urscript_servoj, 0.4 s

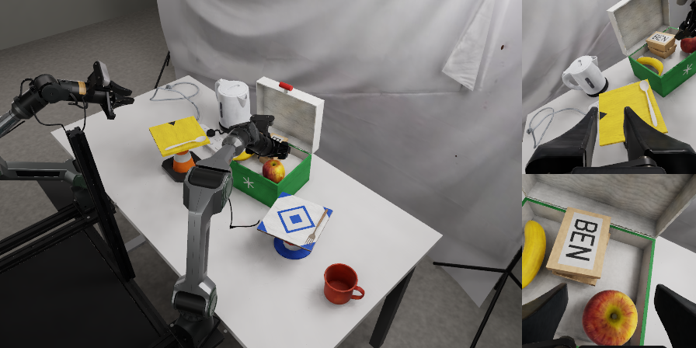R joints 16 115 -95 -23 37 19, 485 -50 188, 66 15 -73, 39 -90 17, 86. L joints -7 31 -51 1 51 24, 189 277 362, 89 -12 -44, -30 -88 -38, 26. Camera -230 -798 1037, 49 55 -68, 75 -67 0
servoj([0.2763, 2.0080, -1.6651, -0.3979, 0.6415, 0.3298]) # right
rq_move(35) # right
servoj([-0.1217, 0.5489, -0.8945, 0.0223, 0.8972, 0.4176]) # left
rq_move(188) # left

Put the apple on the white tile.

servoj([0.3508, 2.0573, -1.7333, -0.4992, 0.8858, 0.4855]) # right
rq_move(33) # right
rq_move(189) # left
